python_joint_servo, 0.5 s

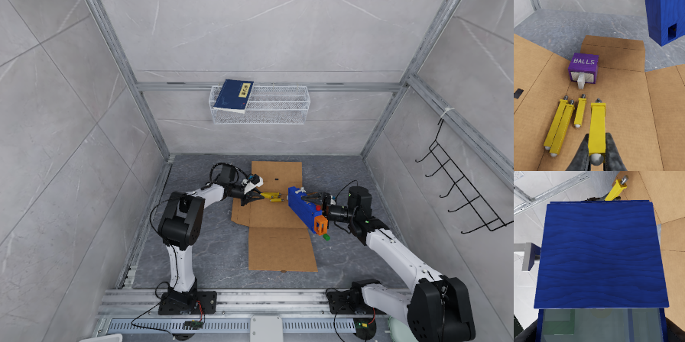R joints 9 66 37 1 -63 88, 266 -116 215, 28 94 -22, -45 -7 -89, 84. L joints -18 114 73 -11 58 46, 390 37 106, 6 -91 -41, -100 -9 5, 11. Camera -114 64 889, 64 -1 -77, 0 -100 1
right.servo_j([0.150, 1.150, 0.644, 0.010, -1.093, 1.539])
right.gripper.move(0.084)
left.servo_j([-0.315, 1.995, 1.269, -0.199, 1.021, 0.801])
left.gripper.move(0.011)

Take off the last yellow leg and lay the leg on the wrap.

right.servo_j([0.150, 1.150, 0.644, 0.009, -1.093, 1.539])
right.gripper.move(0.070)
left.servo_j([-0.281, 2.259, 1.582, -0.536, 1.033, 1.131])
left.gripper.move(0.000)
